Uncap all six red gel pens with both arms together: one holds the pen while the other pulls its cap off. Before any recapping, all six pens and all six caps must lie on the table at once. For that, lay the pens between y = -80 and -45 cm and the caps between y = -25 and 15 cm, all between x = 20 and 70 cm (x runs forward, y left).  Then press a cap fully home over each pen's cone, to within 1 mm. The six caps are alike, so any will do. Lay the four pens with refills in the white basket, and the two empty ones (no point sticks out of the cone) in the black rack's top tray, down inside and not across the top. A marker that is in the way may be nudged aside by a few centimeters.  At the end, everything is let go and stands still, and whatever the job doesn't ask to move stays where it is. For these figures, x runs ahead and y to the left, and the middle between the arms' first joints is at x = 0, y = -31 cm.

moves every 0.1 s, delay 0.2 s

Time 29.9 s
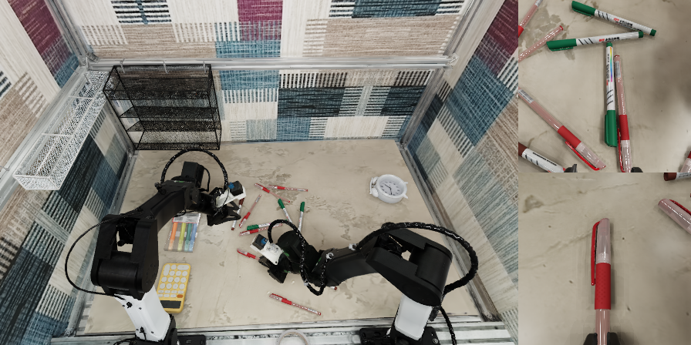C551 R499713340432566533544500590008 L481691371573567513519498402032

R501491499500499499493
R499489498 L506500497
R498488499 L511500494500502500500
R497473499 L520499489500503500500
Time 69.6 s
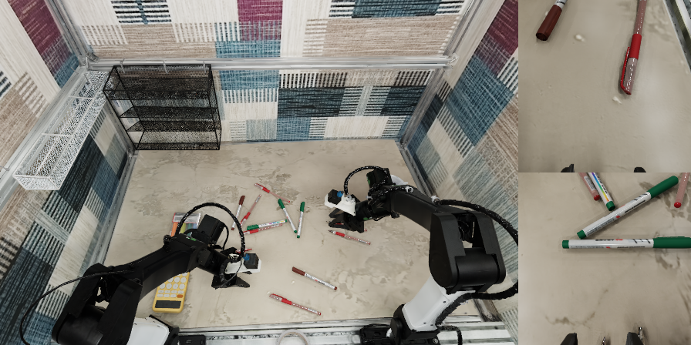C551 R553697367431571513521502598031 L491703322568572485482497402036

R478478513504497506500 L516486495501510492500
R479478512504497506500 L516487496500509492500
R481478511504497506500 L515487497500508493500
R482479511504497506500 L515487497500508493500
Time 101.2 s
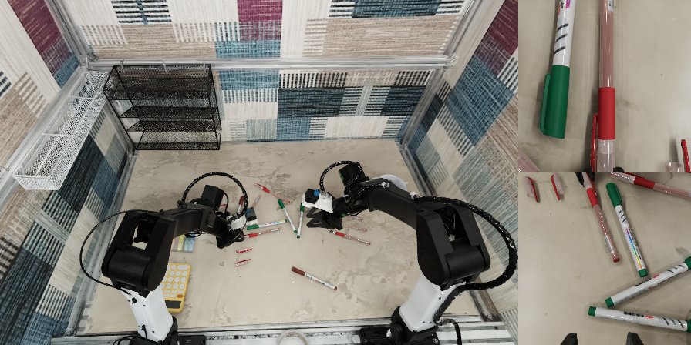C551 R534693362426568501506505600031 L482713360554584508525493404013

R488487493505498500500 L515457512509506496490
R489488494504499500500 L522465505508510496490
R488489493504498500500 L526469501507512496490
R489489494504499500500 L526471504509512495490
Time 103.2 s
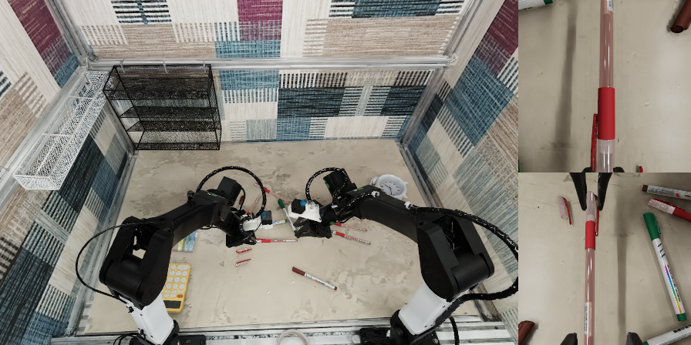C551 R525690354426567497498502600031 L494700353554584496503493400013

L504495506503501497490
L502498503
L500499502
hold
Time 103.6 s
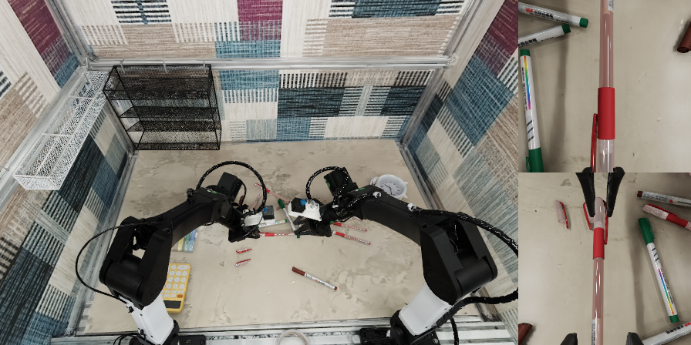C551 R525690355426567498498501600031 L497698356558582499501498400013

hold
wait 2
R494505499
R490509499
R487511498
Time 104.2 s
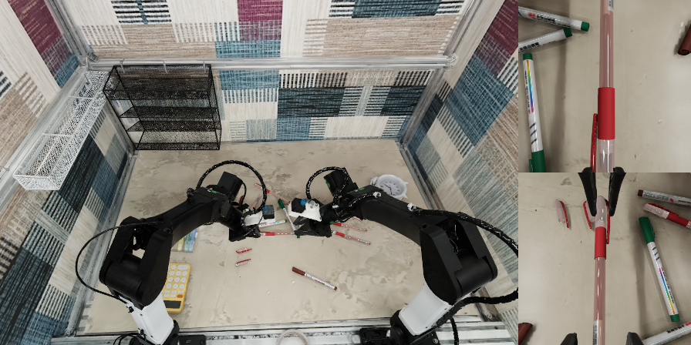C551 R525690355426567498498501600031 L497697356558581499501498400013

R488512500
R490512502
R493512502
R495515502
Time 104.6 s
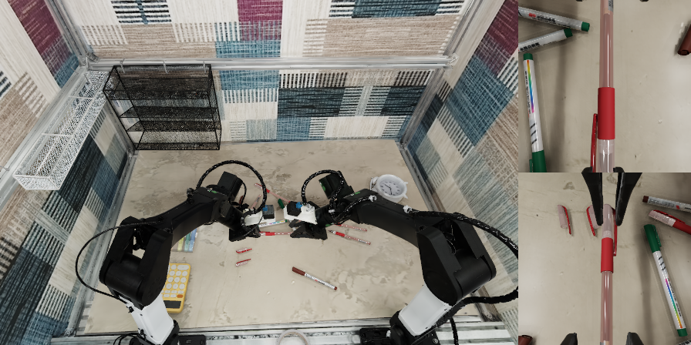C551 R521691353425566499497499600031 L497697356558581499501498400013

R496516501
R496518502
R496517501
R497513501
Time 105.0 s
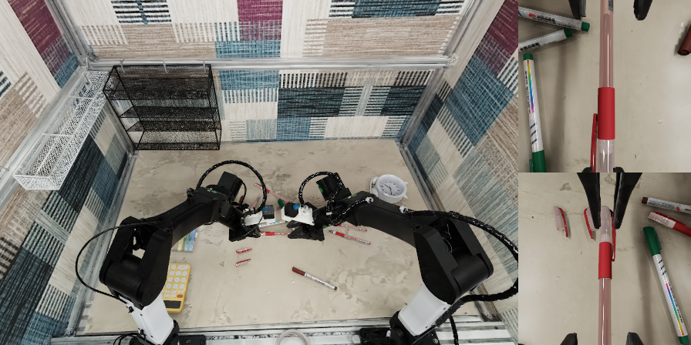C551 R520693354425566499498499600031 L497697356558581499501498400013

R498510501
R499508502
R500509501
R500509501
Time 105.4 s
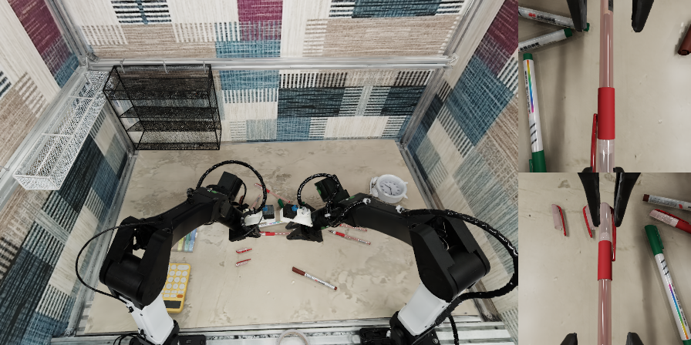C551 R519694354425566499498499600031 L497697356558581499501498400013

R500507500
R500504500
hold
hold
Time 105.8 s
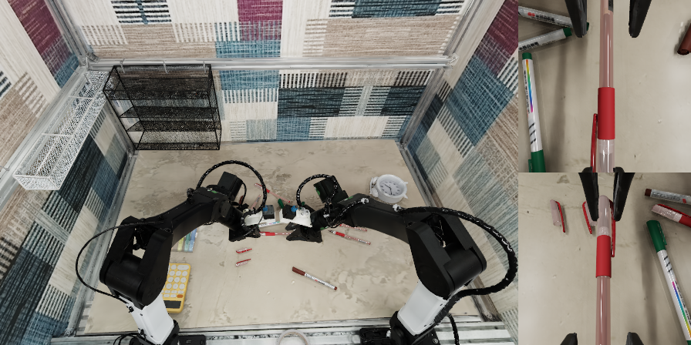C551 R519696354426567498498501600031 L497697356558581499501498400013

hold
R500500500500500499470
R500500500500500499470
R500500500500500499487
R500500500500500499493
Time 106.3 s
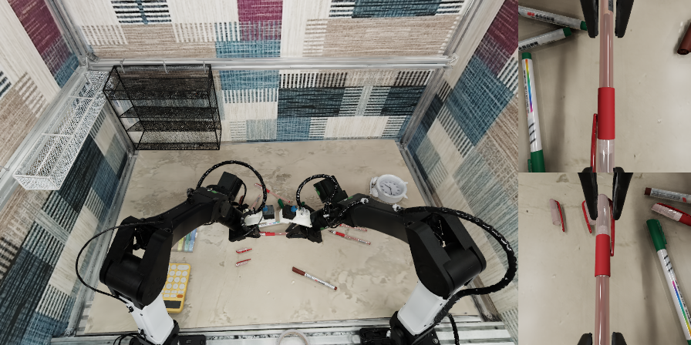C551 R519697354426567498499501600008 L497697356558582499501498400013

R500500500500500499493
R500500501500500500493
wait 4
R504500501 L497500500
R507499501 L493499500
R515499501 L486500499
R521499500 L479500499
R531499500 L468500499
R540499499 L462500497501499500490
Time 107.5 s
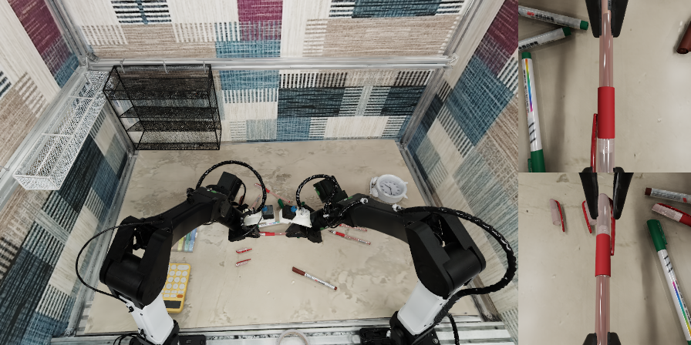C551 R520697354426567498498500600008 L495698356558582499501498400013

R543499491500502500493 L468499492501496499490
R543498485501503502493 L475498487500493498490
R544495483502505503493 L479498488500490498490
R543494486502506504493 L481499493501488498490
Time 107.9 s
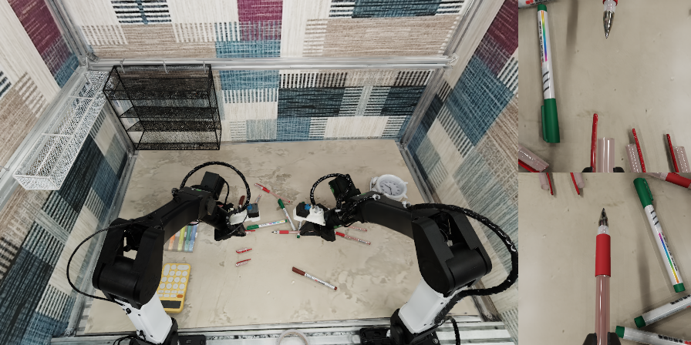C551 R534700355429570501504503600008 L483699357556583502507498400013

R542495487502507504493 L483500496501485498490
R541497486502507505493 L483500497502484499490
R528496486502504505493 L488499499502487499490
R528497486502504505493 L487500500502486500490
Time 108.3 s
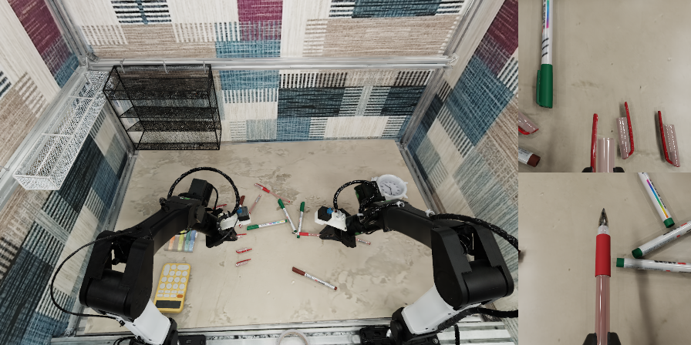C551 R550700354430570510516501599008 L478700354556582508519497402013

R530497487503505504493 L485502501502485500490
R537499485502507504493 L481505499501482500490
R528497487502505504493 L485503500502486500490
R526500486503504504493 L486507502502486500490
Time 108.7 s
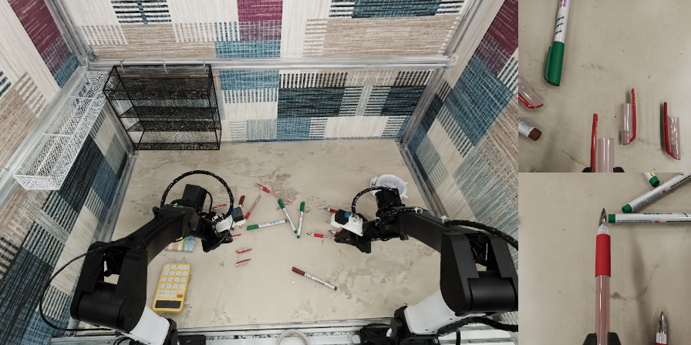C551 R561702352431570517525501597008 L473701353554583515532497405013

R526502485503504505493 L486511502503486500490
R529504484502505505493 L484515501502485500490
R523502487502504504493 L487511502502487500490
R511507489502501504493 L492510505504491500490
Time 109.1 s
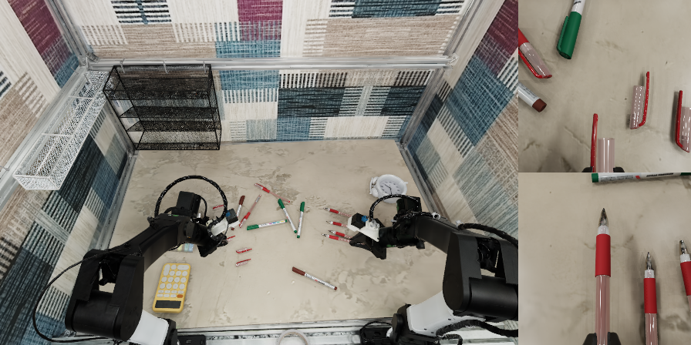C551 R573704350433570524534500594008 L469705351551583521543496410013

R502513489501499505493 L495510506505494499490
R499516489500499505493 L496512504504496500490
R499511493502500505493 L496511503503496500490
R499507497503500504493 L497511503502497500490
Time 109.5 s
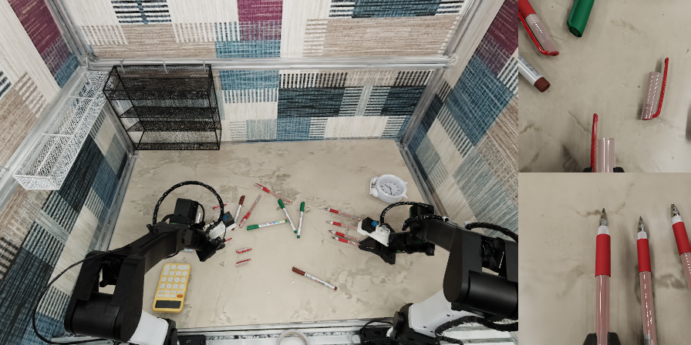C551 R577708348433570524535501594008 L467709352550583525549497413013

R498505498504500504493 L498512501
R497506498503500504493 L498512500
R496506497502500504493 L498512500
R496506497502500504493 L498512500
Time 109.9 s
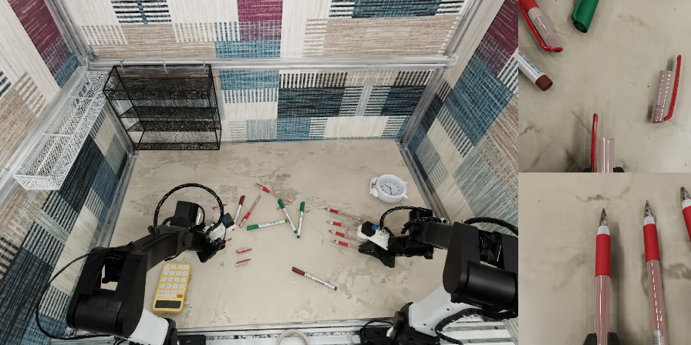C551 R577711348433570525535500594008 L467711353550583527549498413013

R496505497502500504493 L498511500
R496503496502500504493 L498509499
R496500496501500504493 L498506499
R497500495501500504493 L498504499
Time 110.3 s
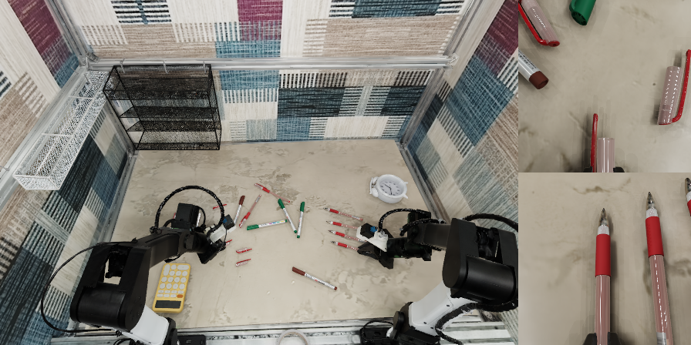C551 R577714348433569526535499594008 L467714353550583527550498413013

R497500495500500503493 L497504498
R497500495500500503493 L497504497
R497500494500500503493 L498503498
R497500494
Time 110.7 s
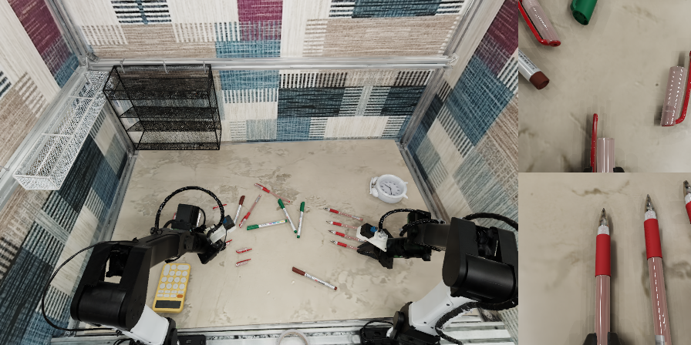C551 R577714349432569526535499594008 L467714353550582527550499413013

R498500495
R499500497
R499500498
hold
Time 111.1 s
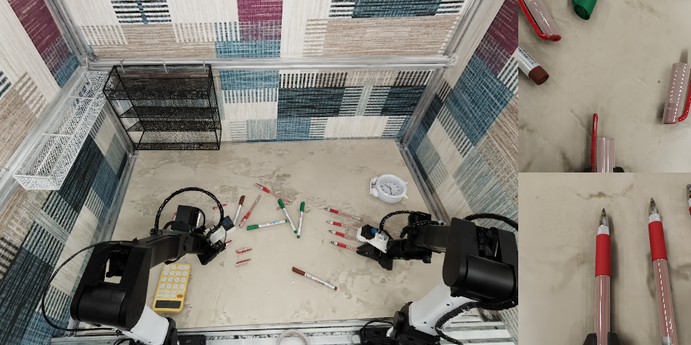C551 R577713348431567526535499594008 L467715353549582528551499414013

hold
hold
hold
hold
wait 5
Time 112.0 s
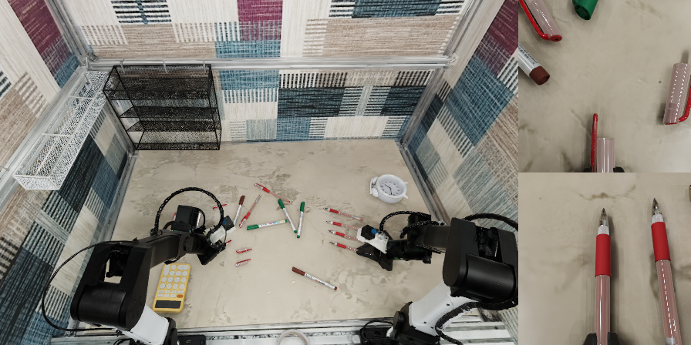C551 R576713347430567526535500594008 L467715353549582528551499414013

hold
hold
R501498501501500499524 L499498499499500500514
R501496501501500499524 L499496499499500500510
R501494501501500499519 L500493499500500500508
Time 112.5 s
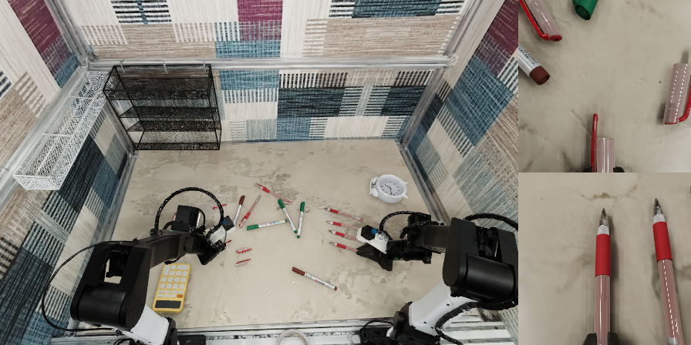C551 R576713347430567526535500594012 L467715353549582528551499414014

R501492501 L500491501
R501489502 L501488502
R501486503 L501486504
R501473505 L502472505
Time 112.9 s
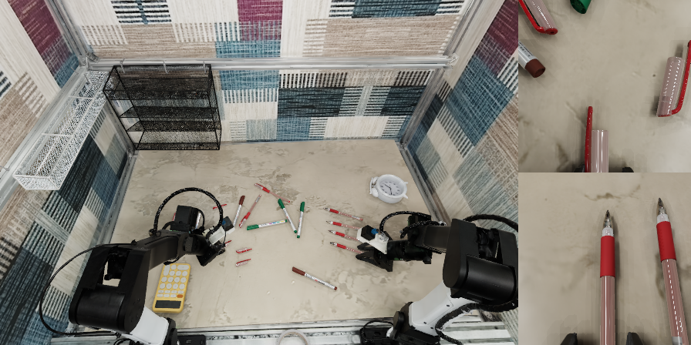C551 R576713346430567525535502594031 L466714351549583527551498414023

R500460507 L502458507
R490458517503498500500 L508456515502495500500
R478465522501496500500 L512464519501490500500
R470476522499495501500 L514479516498487501500
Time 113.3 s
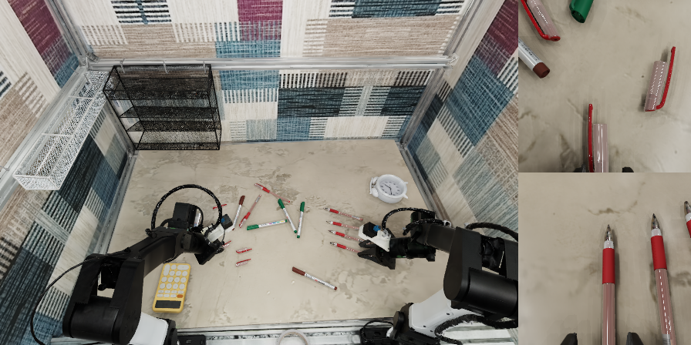C551 R576704348431567527535498594031 L466705352548583529552499415023

R468481525498496501500 L516489515497484501500
R469484529499498500500 L516490520498482501500
R469485533500498500500 L516490524499481501500
R468485536501498500500 L516491528500480501500
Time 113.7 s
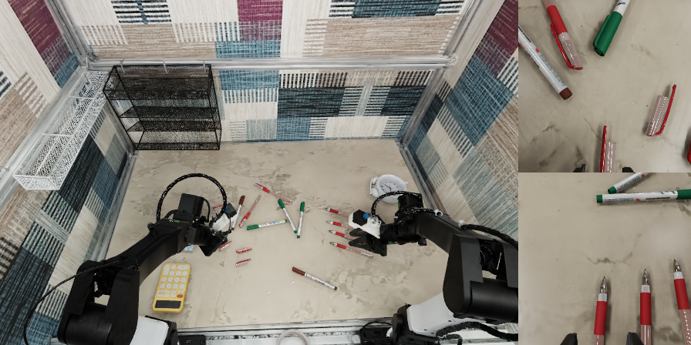C551 R565698353428567519526501597031 L470702354542585531563497422023

R468484538502497500500 L516491529501480501500
R470484537503497500500 L516491529502481501500
R478487529503499500500 L513490525503485500500
R482489525503500500500 L512491524504487500500
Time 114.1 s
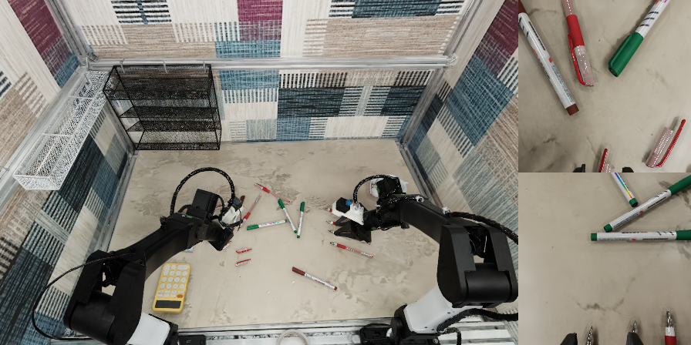C551 R554695360428568513520503598031 L474702359534588534575497434023

R483490523503500501500 L511492522504489499500
R482490524504499501500 L513492521504490499500
R484490522504498501500 L513492520504492499500
R486490520504499501500 L513491520504493499500
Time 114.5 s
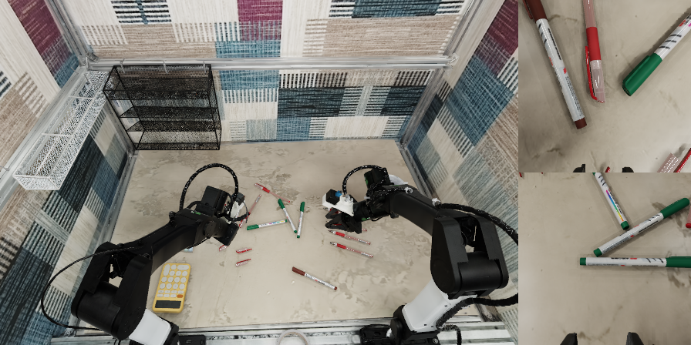C551 R549693364427568511518504598031 L475702361528589537582498443023

R488490519504499501500 L512491519504495499500
R489491516503499500500 L511491517504495499500
R489492515503499500500 L511492515504496499500
R490492515503499500500 L511493514504496499500
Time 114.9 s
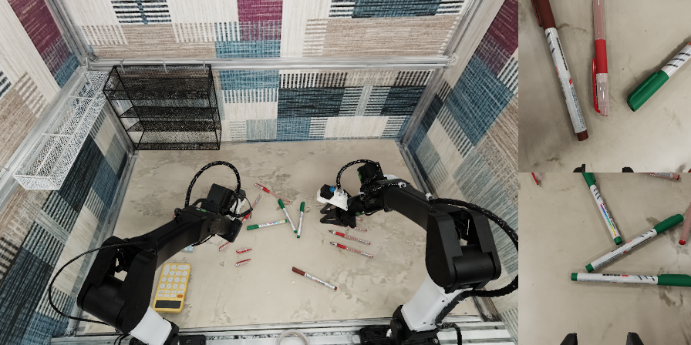C551 R546692368427568510516503599031 L476702364525589539586498449023

R490493514503499501500 L511493513503497499500
R492494512 L511493513503498499500
R494494511 L510492512504499499500
R495494510503500501500 L509493511504500499500
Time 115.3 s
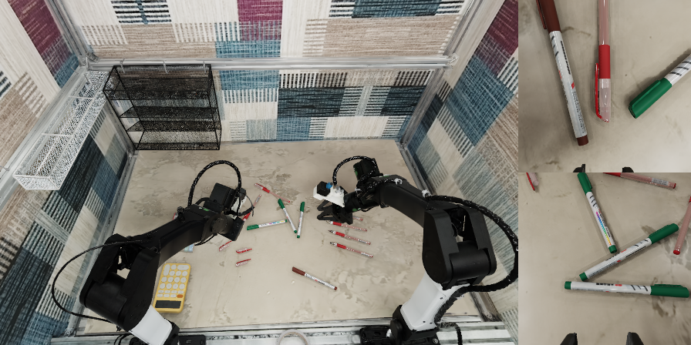C551 R544691369427568509515502599031 L477702365523589540588498452023

R496494510503500501500 L509494509503500499500
R496494510503500501500 L509494509503501499500
R495494510503500501500 L508494509503501499500
R496495508 L505495507
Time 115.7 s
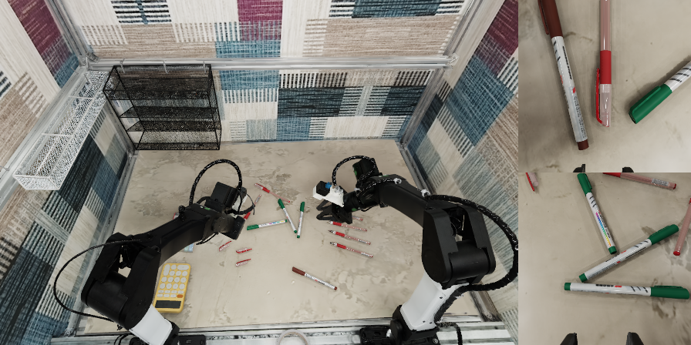C551 R544691369427568509515503599031 L478701365523589540588499452023

R497497505 L503497505
R499498504 L502498503
R499499503 L501499501
R499499502
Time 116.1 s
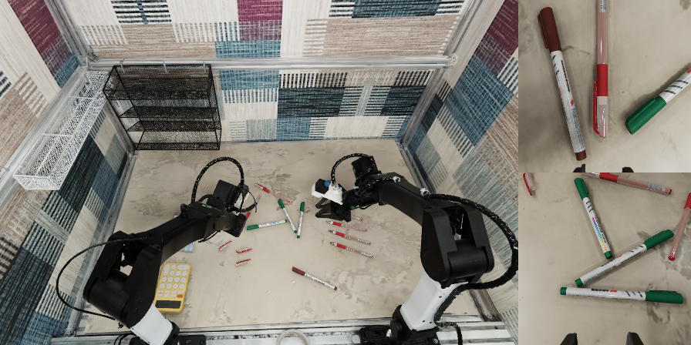C551 R543690371427567510515502599031 L479700367524588542588499452023

hold
hold
hold
hold
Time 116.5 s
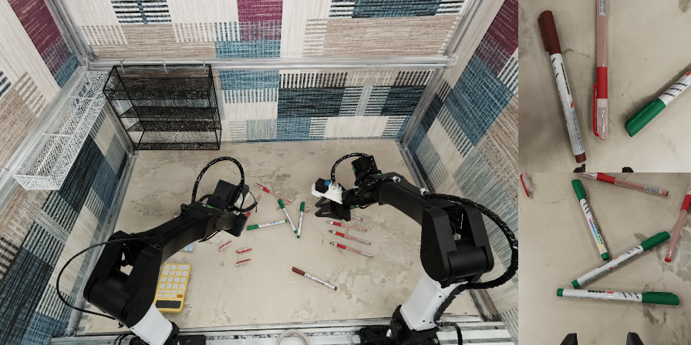C551 R543690371427567511515501599031 L479700367524587542588499452023

L504510510500499500500
L508519517
L510525522
L508519517
L506513514
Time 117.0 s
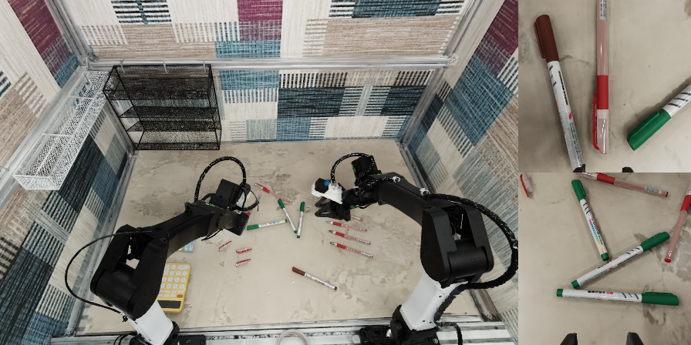C551 R543690371427567511515501599031 L481705371523588541588499452023

L505509512503498498500
L505511511502498498500
L503512508
L502510506
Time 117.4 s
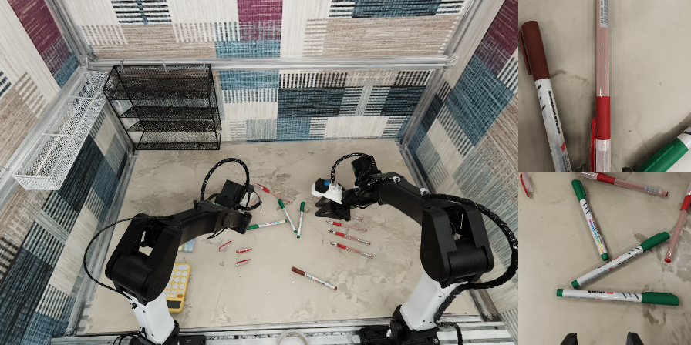C551 R543690371427567511515501599031 L483710374524588542588499452023

L502508504
L501508503
L500509502
L499511500
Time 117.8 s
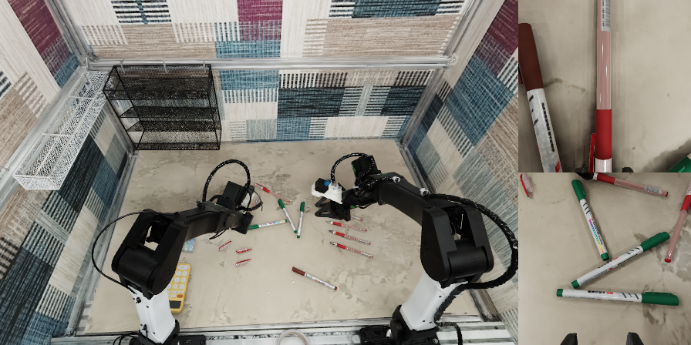C551 R543690371427567511515501599031 L483712376524587543588499453023

L499511498
L498510497
L497509496
L497509495
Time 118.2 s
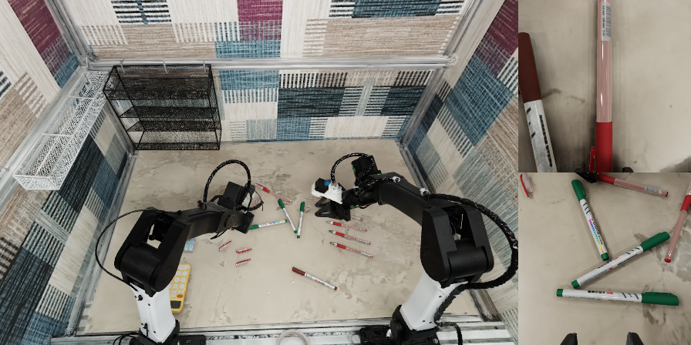C551 R543690371427567511515501599031 L484713377525586544588499453023

L496509494
L496509494
L496508494
L497506496
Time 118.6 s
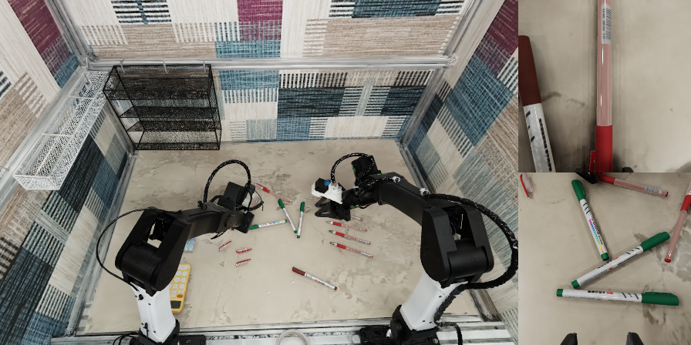C551 R543690371427567511515501599031 L484714377525586544588499453023

L498503498
L498503497
L498503497
L498503497
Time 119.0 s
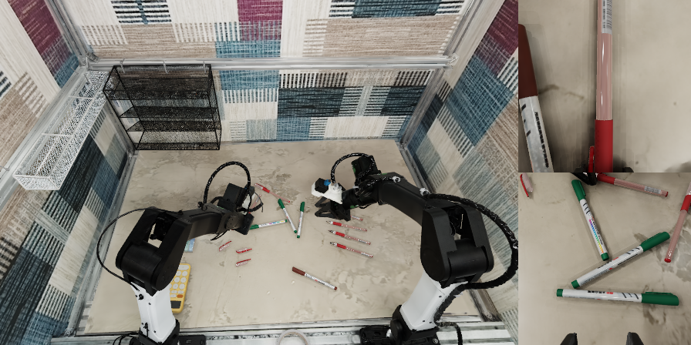C551 R543690371427567511515501599031 L484715376524587544588499453023

L498502496
L497501495
L497501495
L497501495
L497501495
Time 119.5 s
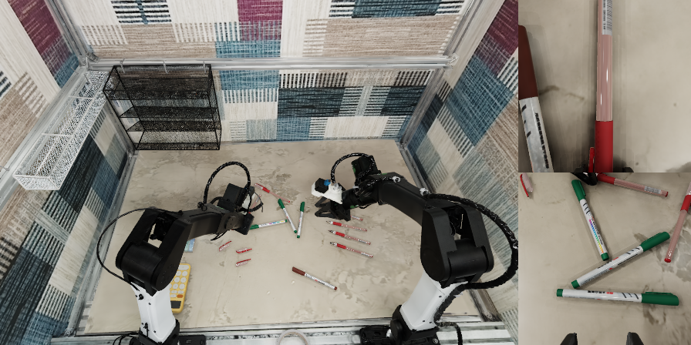C551 R543690371427567511515501599031 L484715376525586544588499453022

L497501495
L498501495
L498501494
L498501494
L497501495
L497498494
L496496493
L496497493
L496497493
L497499493
L497501493
L497501493
L496501494
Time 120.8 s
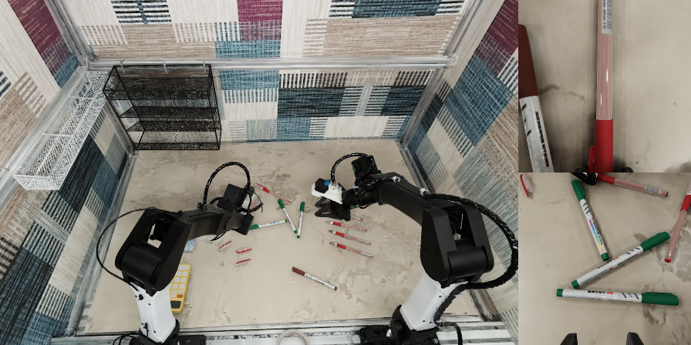C551 R543690371427567511515501599031 L484715376525586544588499453022

L496501494
L497501493
L497501493
L497501493
L496501494
L497501494
L498501495
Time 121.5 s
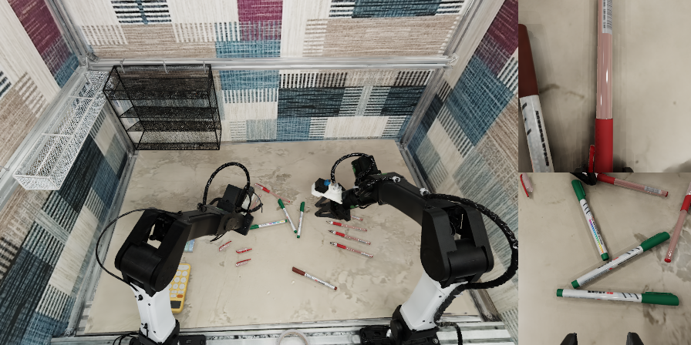C551 R543690371427567511515501599031 L484715376525586544588499453022

L498501495
L498501496
L499501497
L499501498
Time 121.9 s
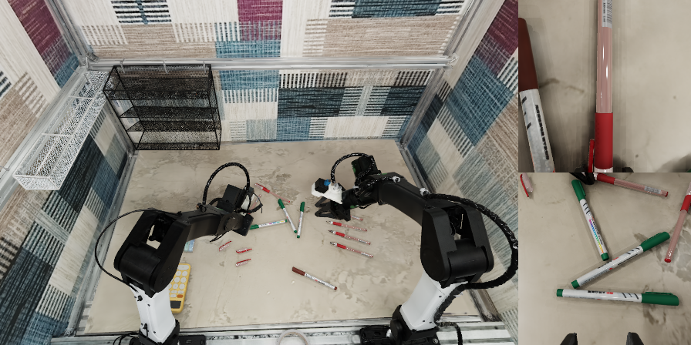C551 R543690371427567511515501599031 L483715375524587543588499453022

hold
hold
L500499499500500501478
L500496500500500501478
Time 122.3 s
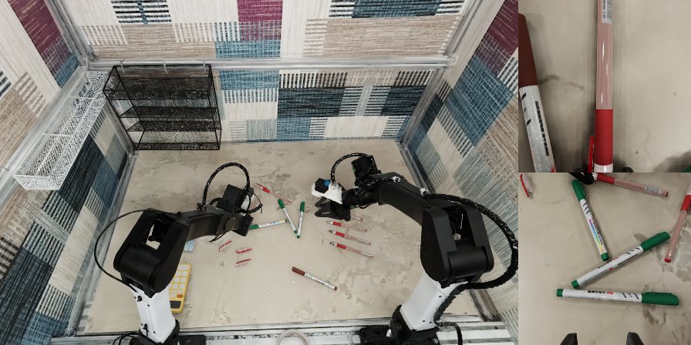C551 R543690371427567511515501599031 L483715375524587543588499453022

L501495500500500500489
L502493501500500500489
L502490502501500499489
L503488503
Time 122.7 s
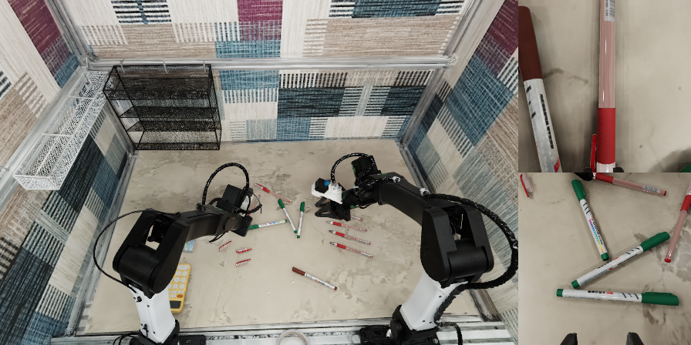C551 R543690371427567511515501599031 L482715374522588542589499454012

R500500504500498500500 L504487504
R498500508500496501500 L504487506
R497500513500494501500 L505473507503501499490
R497501514500493502500 L505458508503501498490
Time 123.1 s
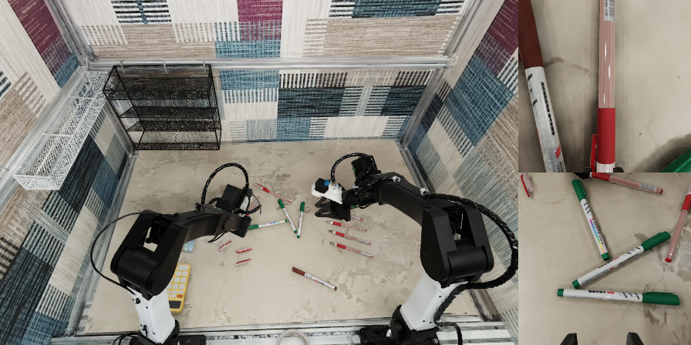C551 R543690372427567510514501599031 L481714373522589541589499454012

R499502508500494501500 L506458510504501498490
R500501507500494501500 L513452516507505497490
R500501508500493502500 L519450520508510496490
R499501512500492502500 L527457523508517495490
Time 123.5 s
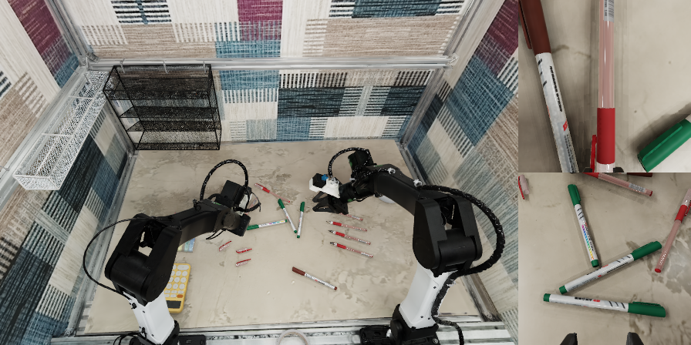C551 R541690376426567506509500600031 L480708371520591537589499454012

R499502512499492502500 L533463524508524494490
R500503510499492502500 L536473523508528494490
R500502510499492502500 L537482522507530495490
R501502509498492502500 L537488521506530496490
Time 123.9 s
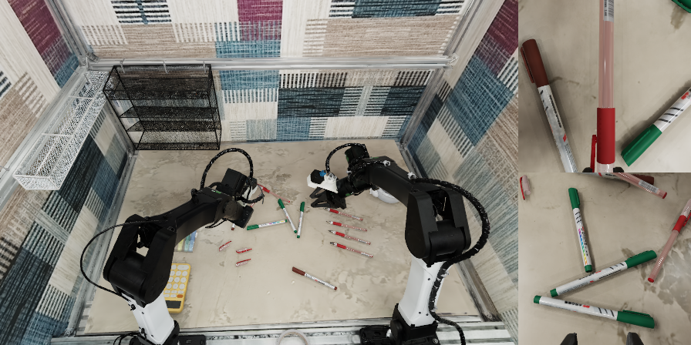C551 R540689380424566501501499600031 L486699374527590534580498441012

R501502510498492502500 L537488522506531495490
R502503509498492502500 L538485523507531494490
R502504508497492502500 L539485522507532494490
R502504507497493502500 L537487520507530494490
